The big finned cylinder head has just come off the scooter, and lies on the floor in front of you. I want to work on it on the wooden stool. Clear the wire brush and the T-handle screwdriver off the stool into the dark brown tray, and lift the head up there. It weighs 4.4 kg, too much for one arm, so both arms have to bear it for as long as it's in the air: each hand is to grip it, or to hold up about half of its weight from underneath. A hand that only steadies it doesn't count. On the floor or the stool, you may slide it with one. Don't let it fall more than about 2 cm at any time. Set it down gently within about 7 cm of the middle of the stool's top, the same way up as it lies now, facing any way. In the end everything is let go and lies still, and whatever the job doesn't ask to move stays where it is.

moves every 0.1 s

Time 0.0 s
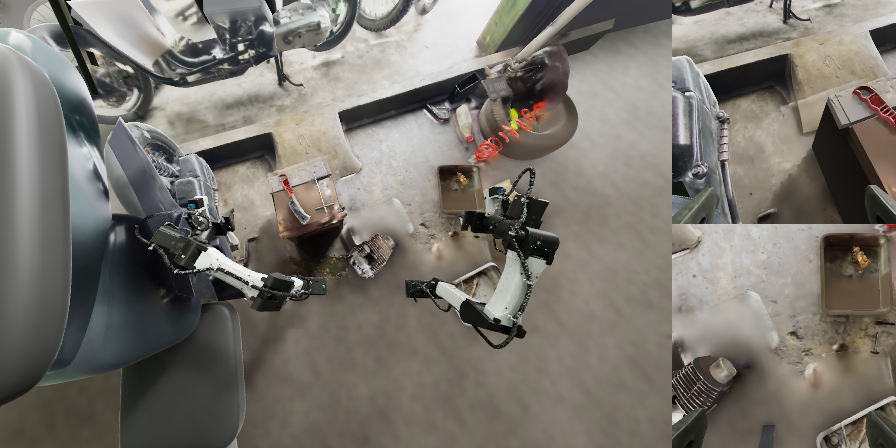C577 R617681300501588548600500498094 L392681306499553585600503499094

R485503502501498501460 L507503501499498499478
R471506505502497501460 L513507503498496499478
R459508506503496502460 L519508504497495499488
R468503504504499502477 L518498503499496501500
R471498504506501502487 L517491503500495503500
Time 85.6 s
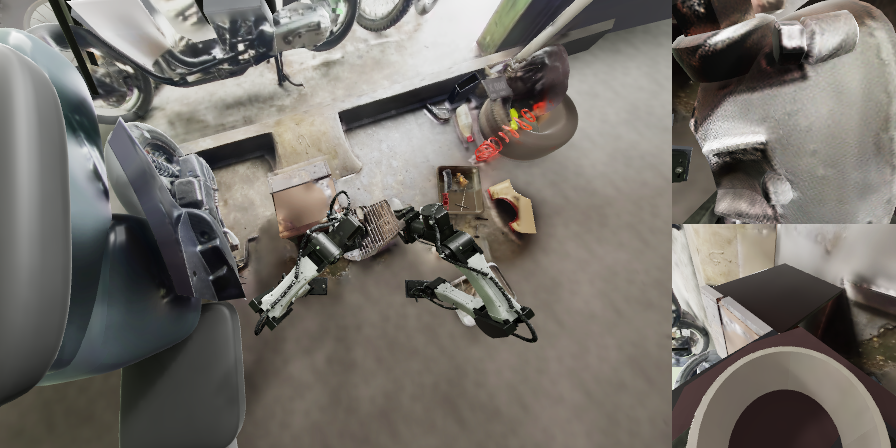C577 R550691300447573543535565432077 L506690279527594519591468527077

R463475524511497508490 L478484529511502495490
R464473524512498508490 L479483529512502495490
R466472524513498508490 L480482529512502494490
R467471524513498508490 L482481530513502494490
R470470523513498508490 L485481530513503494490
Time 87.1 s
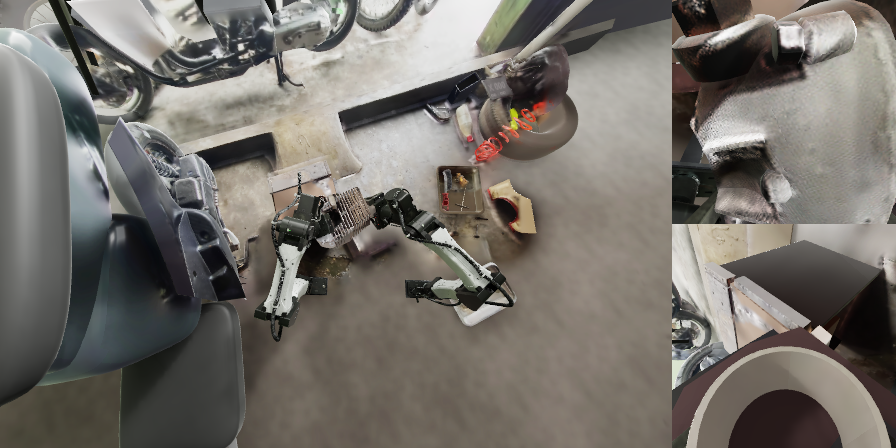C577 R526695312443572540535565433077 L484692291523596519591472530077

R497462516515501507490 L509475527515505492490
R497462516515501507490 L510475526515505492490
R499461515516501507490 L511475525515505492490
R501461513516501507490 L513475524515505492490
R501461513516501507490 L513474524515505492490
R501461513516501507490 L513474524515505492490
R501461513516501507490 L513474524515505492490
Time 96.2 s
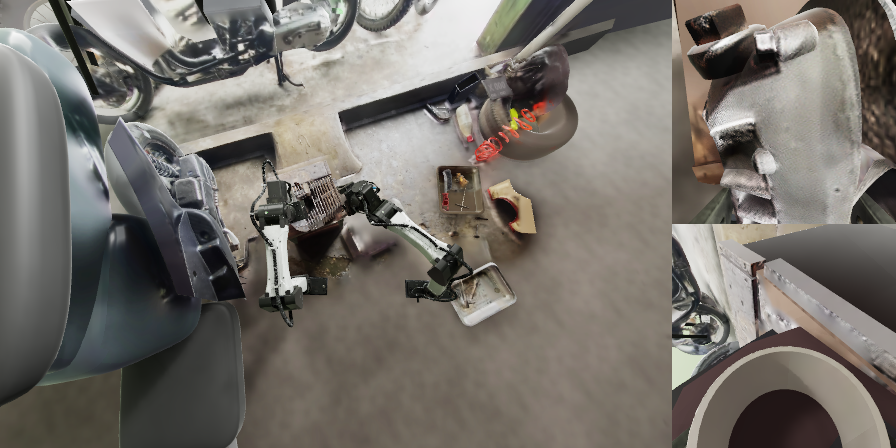C577 R500707330438563547529574439077 L457699308506596528596487524072

R507527503501504494490 L516506499500502491490
R507530503500504494490 L516507499499502490490
R508533502500504493490 L515509498499502490490
R508536502499504493490 L516511498498502490490
R508538502499504492490 L517512498497502490490
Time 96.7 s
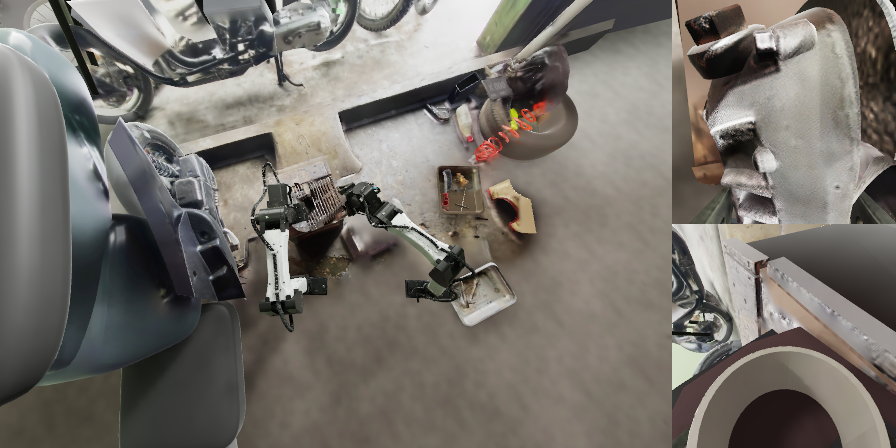C577 R500706329437561548528575441077 L458699307505595531596487524072

R508538502498504492490 L517512499496502490490
R508538503498504492490 L516512499496502490490
R508539503497504492490 L515512499496502490490
R507539503497504492490 L515512499495501490490
R507539503497504492490 L515512500495502490490
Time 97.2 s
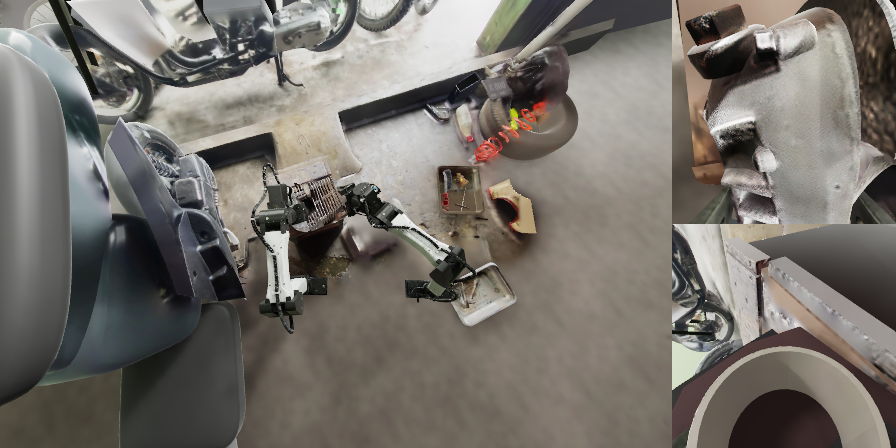C577 R500706329437561548528576441077 L458699307505595532596487524072

R507539503497504492490 L515512500495502490490
R507539503497504492490 L515512500495502490490
R507539503497504492490 L515512500495502490490
R508539503497504491490 L518519498492501488490
R507539503497504492490 L522525497489501486490
R507539503497504491490 L524529496487501484490
R507539503497504492490 L526533495485500483490
R507539503497504492490 L525533495485501483523
R507539503497504491490 L525533495485500483523
R507539503497504491490 L525533495485500483520
R507539503497504492490 L527536496483500482500
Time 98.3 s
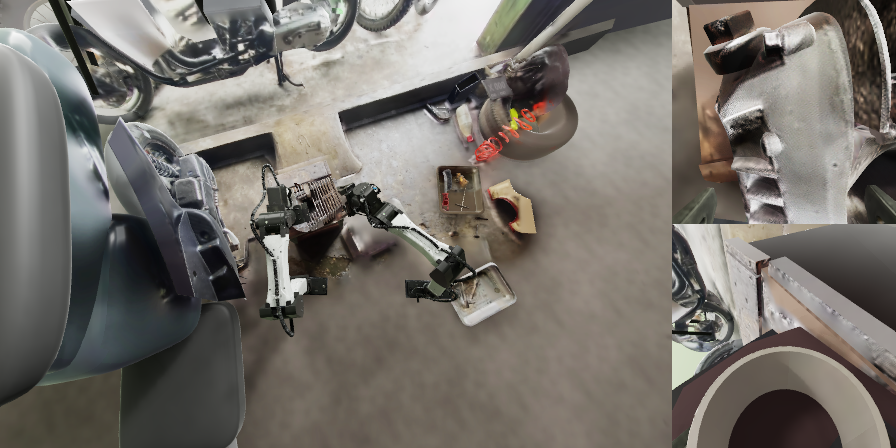C577 R500706329437561548528576441077 L457697306503594534597489523093

R508538503497504492490 L528540498482500481500
R507538503497504492490 L528540498482500481500
R507538503497504492490 L526533498483500481500
R507538503497504492490 L525525499485501481500
R507538503497504492490 L525515499488502480500
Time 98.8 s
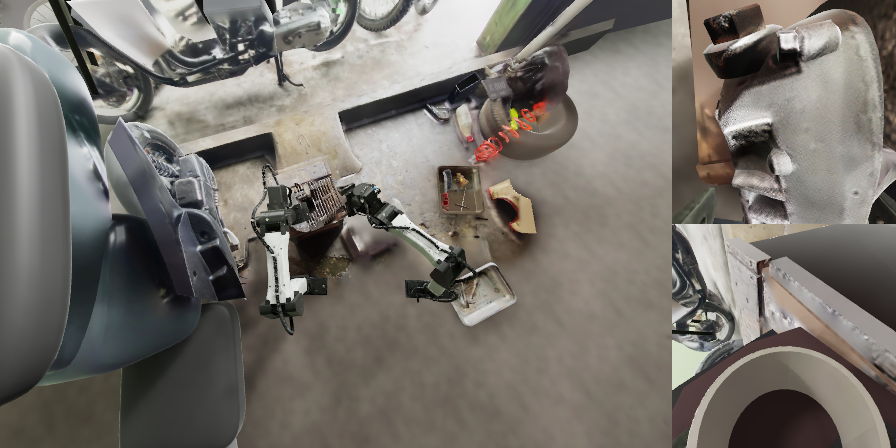C577 R500706329437560549528576442077 L457700306503595532596488526093

R507538503497504492490 L525505498491502480500
R507538504496504491490 L524495498494502480500
R507538504496504491490 L522486499497502480500
R507538504496504491490 L520478499499501479500
R507538504496504491490 L517474500501500478500
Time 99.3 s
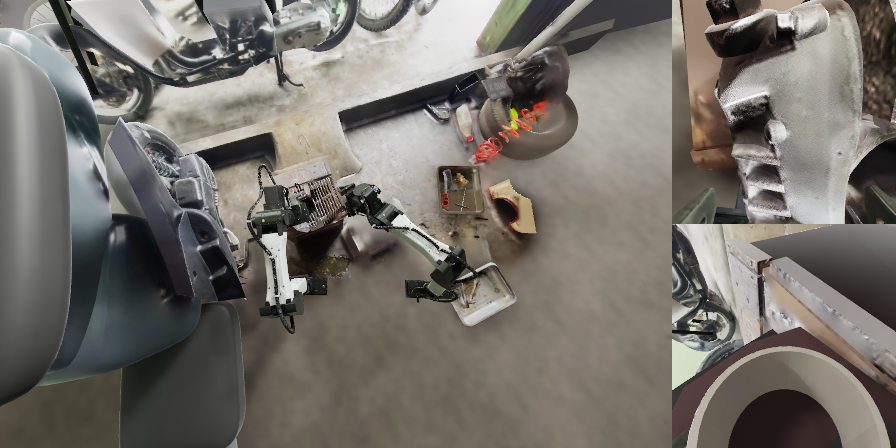C577 R500706329437560549528577442077 L458695304509595531594482528093

R507538504496504491490 L516473500503500477500
R507538504496504491490 L517474499503501477500
R507538504496504491490 L518478500503502479500
R507538503496504491490 L519480502503503481500
R507538504496504491490 L520487504502504483500
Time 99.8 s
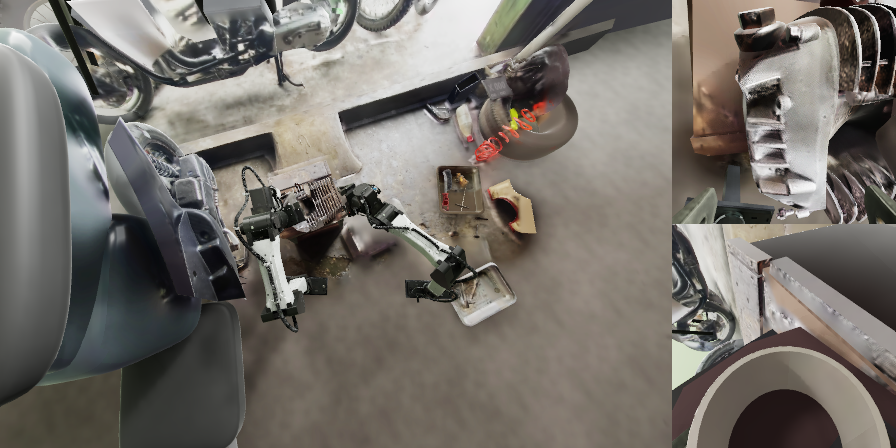C577 R500706329437560549528577442077 L456687302515592535591473531093

R507538504496504491490 L519491506502504484500
R507538503496504491490 L518494507501504485500
R507538504496504491490 L517494508502504486500
R507538504496504491490 L517494508502504486500
R507538504496504491490 L517494509502504486500
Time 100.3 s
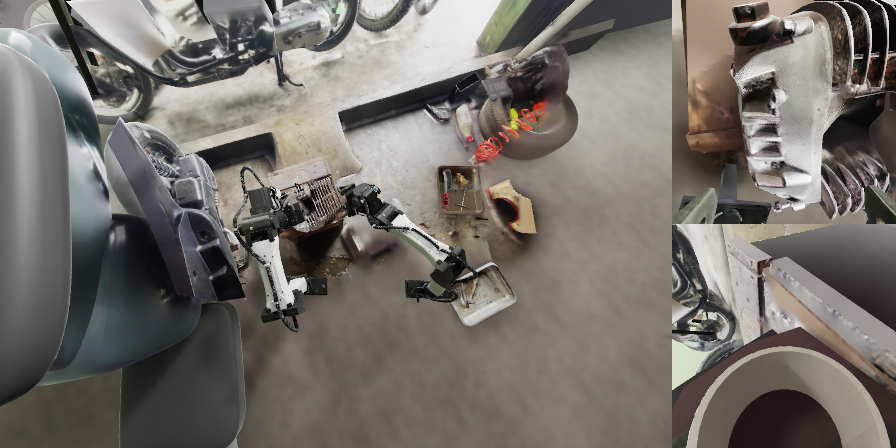C577 R500706329437560549528577442077 L457687301518592535591471530093

R507538504496504491490 L516494509502503487500
R507538504496504491490 L515497508501503488500
R507538504496504491490 L513500506500503490500
R507538503496504491490 L511500504500502492500
R507538504496504491490 L509499502500502494500
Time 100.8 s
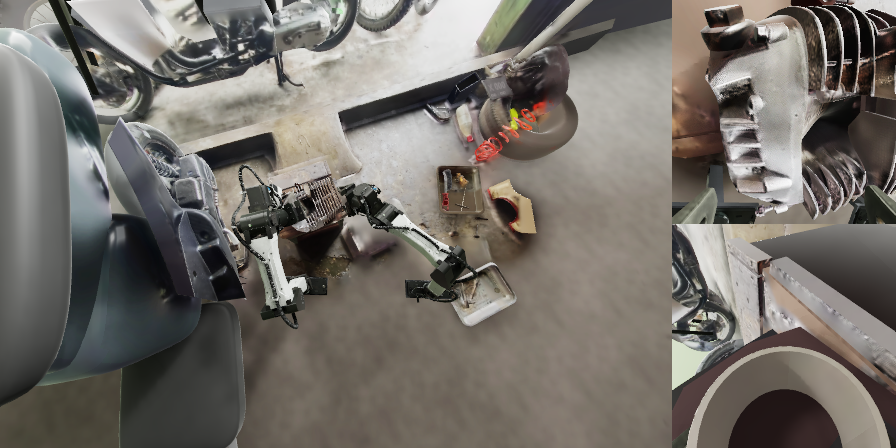C577 R500706329437560549528577442077 L460686303526590536588463528093

R507538504496504491490 L506498501501501496500
R507538504496504491490 L503499501
R507538504496504491490
R507538504496504491490
R507538504496504491490
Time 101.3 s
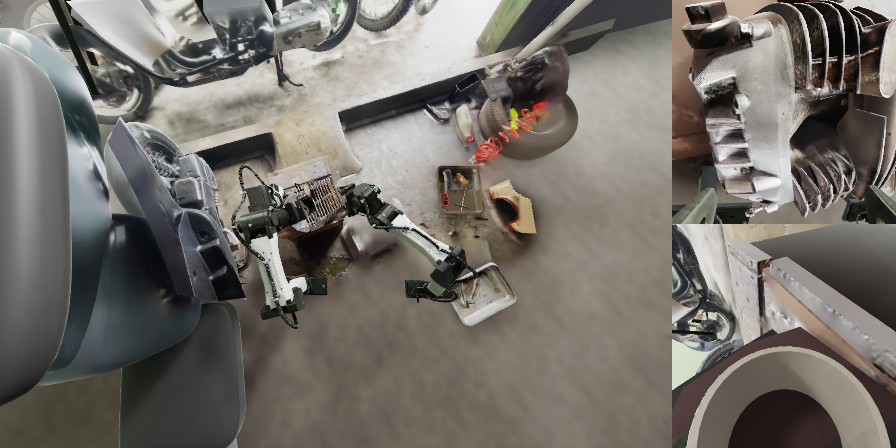C577 R500706329437560549528577442077 L461685303530589536587460527093

R507538504496504491490
R507538504496504491490 L496507501499499505500
R507538504496504491490 L493514502498499509500
R507538504496504491490 L490520502498499512500
R507538503496504491490 L487525504498498515500
R507538503496504491490 L488525506500498513500
R507538504496504491490 L489522509502498510500
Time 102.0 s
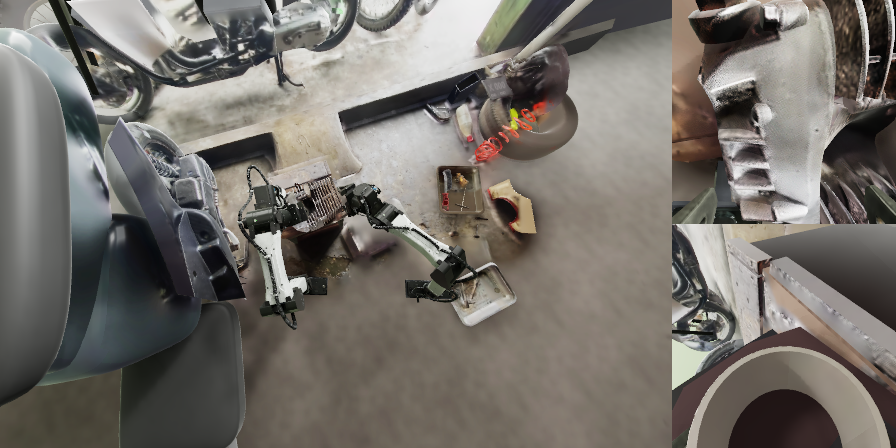C577 R500706329437560549528577442077 L460692303523593530591468528093

R507538503496504491490 L490520509504497508500
R507538504496504491490 L492518510505498506500
R507538504496504491490 L493515509505498506500
R507538504496504491490 L494512509505498505500
R507538504496504491490 L494508508505498505500
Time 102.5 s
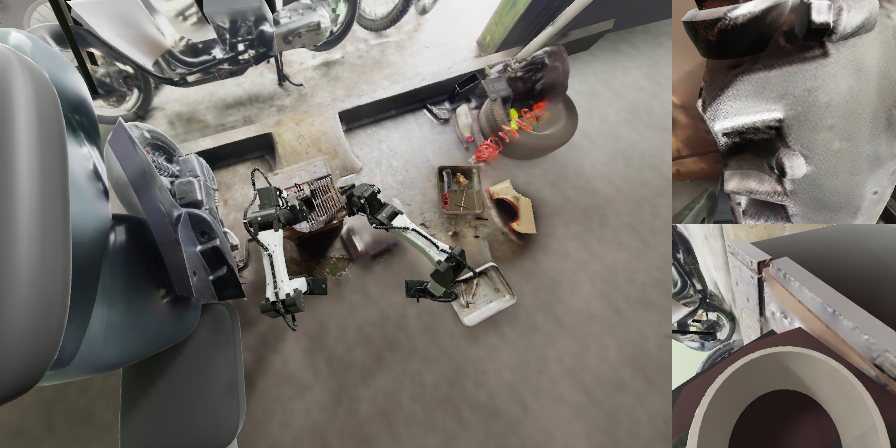C577 R500706329437560549528577442077 L458701305521593530591471529093

R507538504496504491490 L495507506505498505500
R507538504496504491490 L495506505505498505500
R507538504496504491490 L495506504504498505500
R507538504496504491490 L496506505504498504500
R507538503496504491490 L496507505503498504500
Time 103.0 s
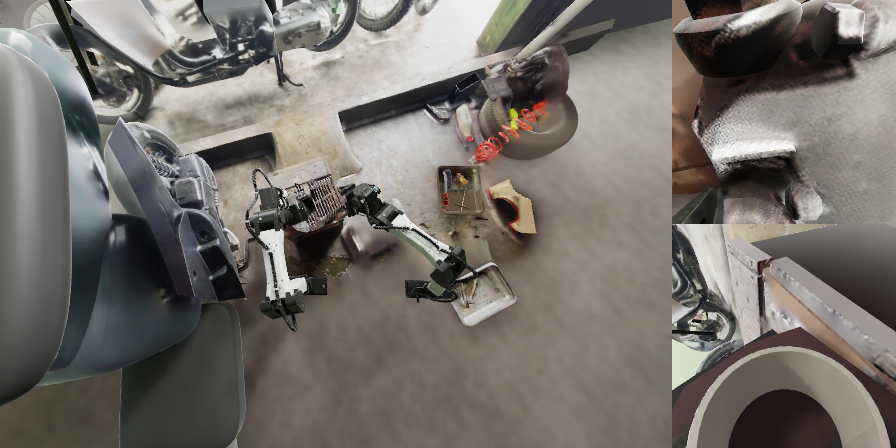C577 R500706329437560549528577442077 L458704306520593531591471528093

R507538503496504491490 L496506504503498504500
R507538504496504491490 L496505503503498504500
R507538504496504491490 L497505502502498504500
R507538504496504491490 L497505502502498504460
R507538504496504491490 L497505501502498504460
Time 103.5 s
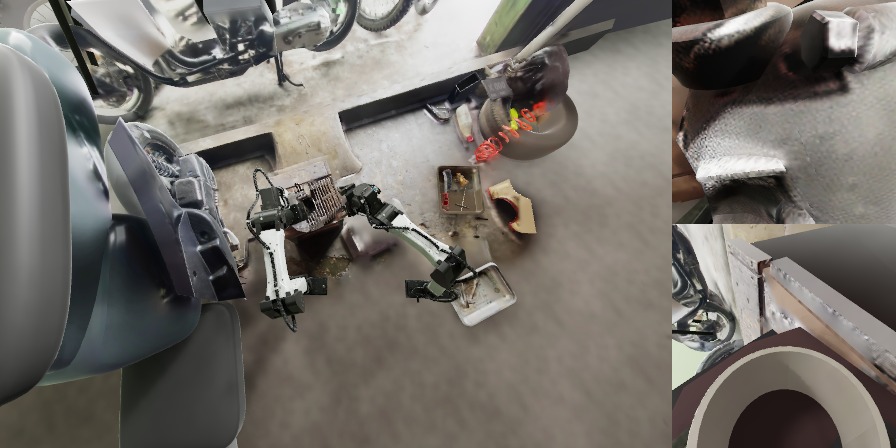C577 R500706329437560549528577442077 L459704307522592532591469528084

R507538503496504491490 L494505500502498505460
R507538504496504491490 L494505500502498505460
R507538503496504491490 L494505500502498505460
R507538503496504491490 L494505501502498505490
R507538503496504491490 L494505501502498505490
R507538503496504491490 L494505501502498505490
R507538503496504491490 L494505501502498505490
R507538504496504491490 L494505500502498505490
R507538504496504491490 L494505501502498505490
R507538503496504491490 L494505501502498505490
R507538503496504491490 L494505501502498505490
R502532502497502494490 L493499506506498506490
R497525500497501497490 L492493512510498507490
R492518498498499499490 L490487519513498507490
R487511497498498502490 L488481525517498508490
R481504497499497504490 L485474532521498509490
R474497497500496507490 L483468539525498509490
R468492498500495508490 L479462546527499510490
R462488499500494510490 L474457554530499511490
R462488499500494510490 L474457553530499511490
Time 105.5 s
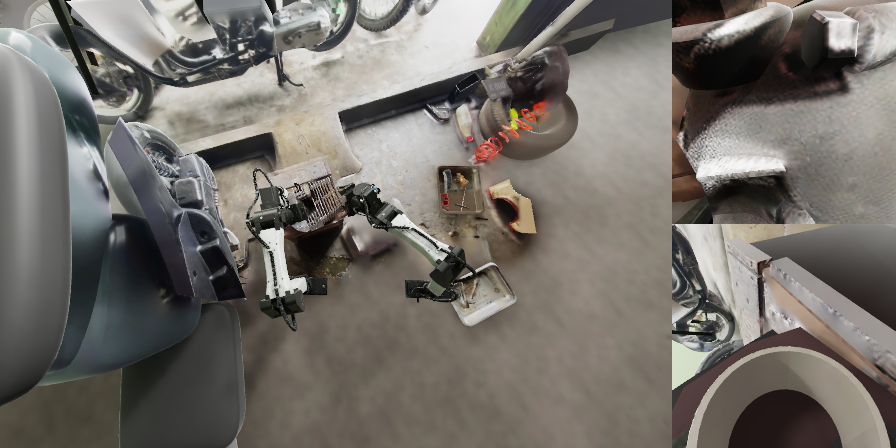C577 R500706329437560549528576442077 L458704308522592531591469528084

R458486501500494510490 L470455557531500511490
R460486499500494510490 L472455555531500511490
R462486498500494510490 L474455554532500511490
R461485498501494510490 L472454556533501511490
R463485497501494510490 L474454555533501511490
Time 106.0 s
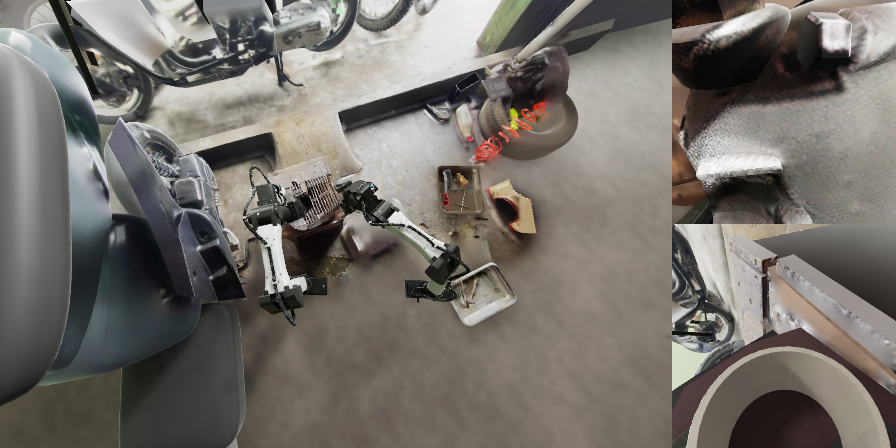C577 R497706331437561549528576441077 L456704309521593531591470529084

R464485496501494510490 L475454554533501511490
R467485494501494511490 L477454553533501511490
R468485494500494510490 L479454552533501511490
R463485498500495510490 L474454556532501511490
R463485498500495510490 L474454556532501511490
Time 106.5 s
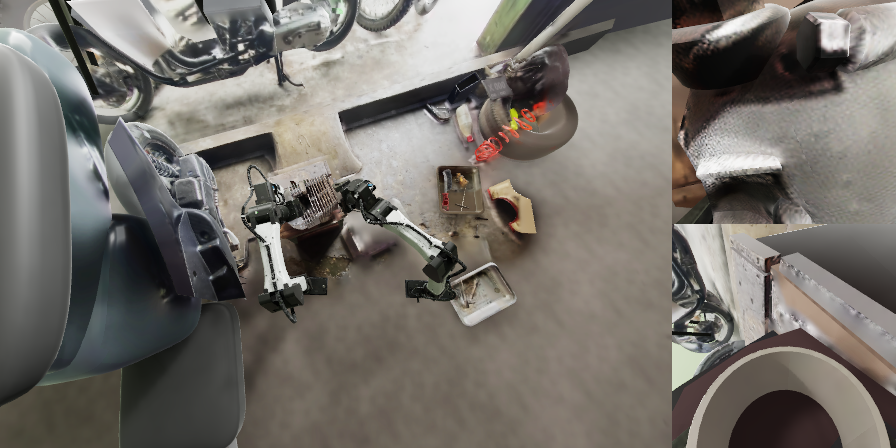C577 R495706333437561549529576441077 L454704310521593530591470530083

R467485498501495510490 L476454555533502511490
R468484498501496510490 L476455556533503511490
R470484497500496510490 L477455555532503510490
R470484497500496510490 L478455554532503510490
R468484499501496510490 L476455557532504510490
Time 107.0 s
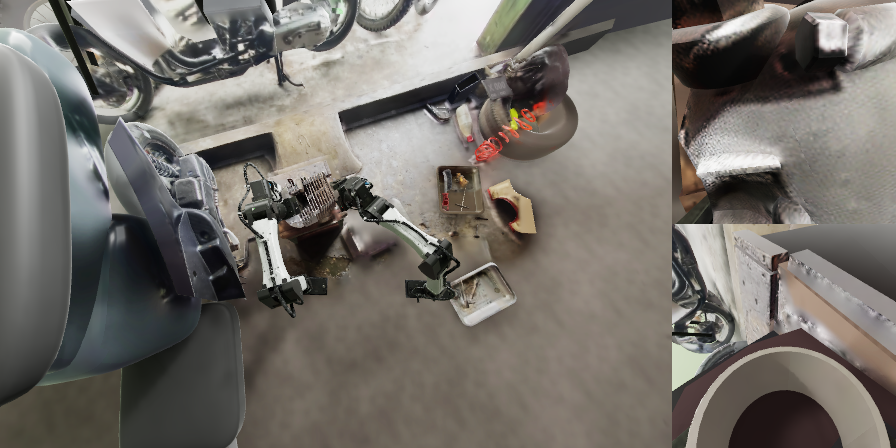C577 R493706334437561549528576441077 L452704312521593530591470530083

R469484498501496510490 L477455555532503510490
R470484497501496510490 L478455554533503510490
R469483498501496510490 L477455555533503510490
R470483497501496510490 L479455554533503510490
R471483497501496510490 L479455554533503510490
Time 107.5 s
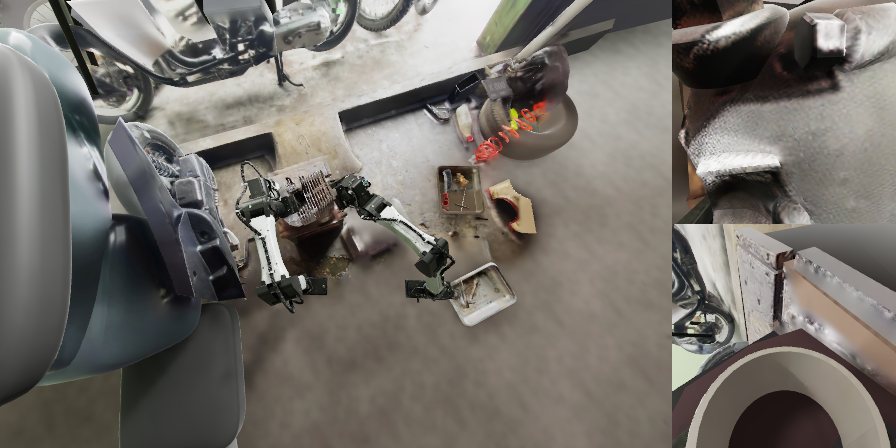C577 R491706336438561549528576441077 L450704314521593529591471530083

R473483496501496510490 L481455553533504510490
R471483498501496510490 L479455555532504510490
R471483497501496510490 L479455555532504510490
R472483496501496510490 L480455554533504510490
R471483497501496510490 L480456554533504510490
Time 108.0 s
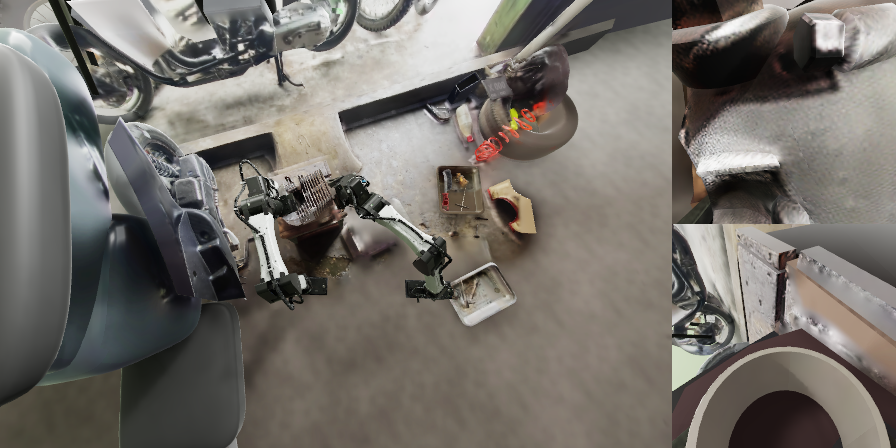C577 R490707337438562549528575441077 L449704315521593529591471530083

R470482498501496509490 L478456555532504509490
R470482498501496510490 L478456555532504509490
R472483497501496510490 L480456554533504510490
R472482497501496510490 L480456554533505509490
R470482498501496510490 L478456555533505509490
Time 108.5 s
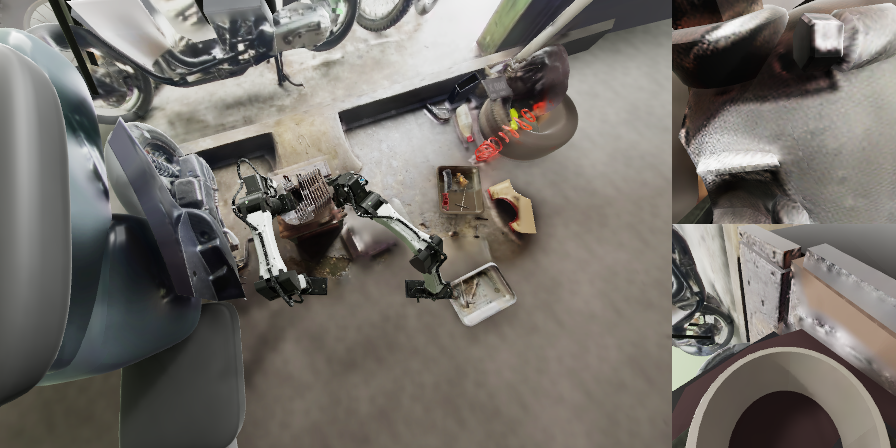C577 R488707338438562548529575440077 L447704316521594528591471530083

R470482497501496510490 L479456555533505509490
R472482496501496510490 L480456555533505510490
R474482494501496510490 L482456553533505509490
R475482494501496510490 L483456552533505509490
R475482494502496510490 L484456552533505509490
